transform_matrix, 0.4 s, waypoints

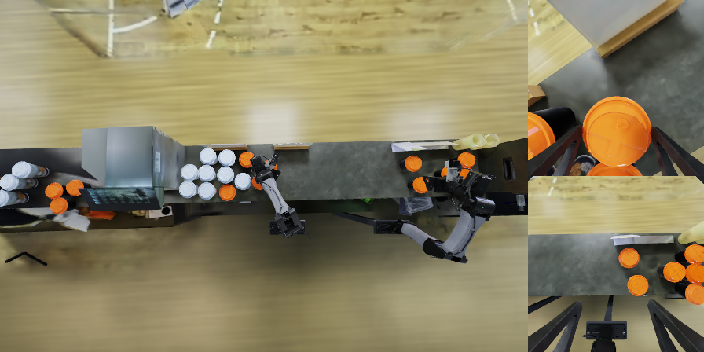R 270 -354 328, 48 0 -88, 1 -100 1, 92. L 347 417 100, 33 -22 -92, -54 -84 0, 91. Camera 197 450 1398, 8 0 -100, 0 -100 0
right matrix: 0.876 0.012 0.482 0.270 0.015 -1.000 -0.002 -0.354 0.482 0.009 -0.876 0.328; gripper: 0.092
left matrix: 0.772 -0.542 0.331 0.347 -0.497 -0.840 -0.216 0.417 0.396 0.003 -0.918 0.100; gripper: 0.091

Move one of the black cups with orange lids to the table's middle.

left matrix: 0.772 -0.554 0.311 0.346 -0.501 -0.832 -0.238 0.416 0.391 0.028 -0.920 0.082; gripper: 0.092
